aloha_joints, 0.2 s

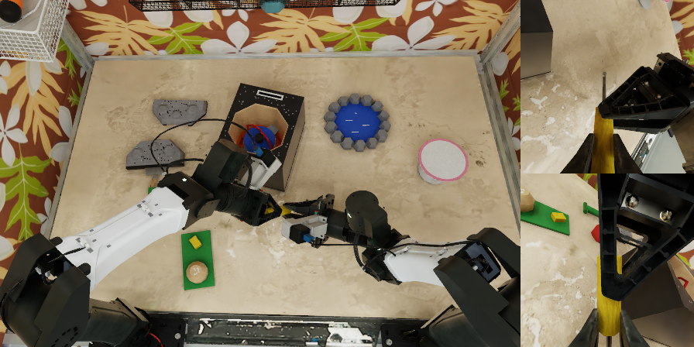R joints 36 94 22 52 -29 -52, 254 -14 93, 36 88 -32, 78 -10 62, 20. L joints -36 90 55 -24 31 -15, 248 18 114, 5 -68 -73, -51 -65 57, 20. Camera 3 0 866, 40 6 -91, 3 -100 -5
[-0.626, 1.566, 0.964, -0.417, 0.535, -0.265, 0.21, 0.634, 1.632, 0.381, 0.901, -0.513, -0.900, 0.21]

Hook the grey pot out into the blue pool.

[-0.626, 1.567, 0.964, -0.417, 0.536, -0.265, 0.00, 0.634, 1.632, 0.381, 0.899, -0.513, -0.900, 0.00]
